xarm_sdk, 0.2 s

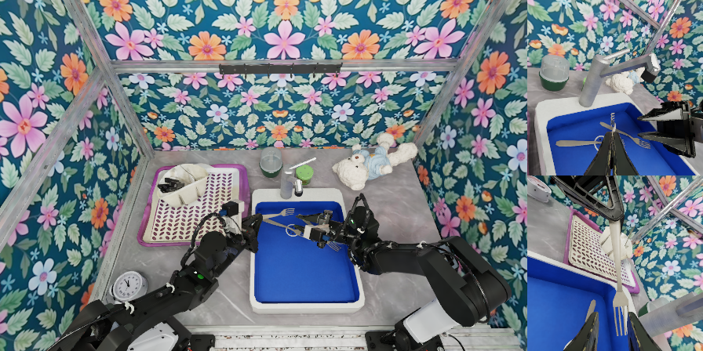R 302 -36 157, 38 92 -14, 72 -20 67, 27. L 289 81 207, 78 -62 -8, -55 -74 39, 2. Camera -109 70 892, 63 0 -78, -1 -100 -1
right.set_servo_cartesian([302.3, -35.6, 156.9, 101.5, -47.1, 149.1])
right.set_gripper_position(244)
left.set_servo_cartesian([288.9, 81.2, 207.1, 101.9, -66.6, 40.6])
left.set_gripper_position(20)

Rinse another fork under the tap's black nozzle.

right.set_servo_cartesian([295.8, -51.8, 133.8, 110.9, -53.0, 138.3])
right.set_gripper_position(250)
left.set_servo_cartesian([291.0, 104.3, 227.0, 108.4, -65.6, 37.0])
left.set_gripper_position(0)
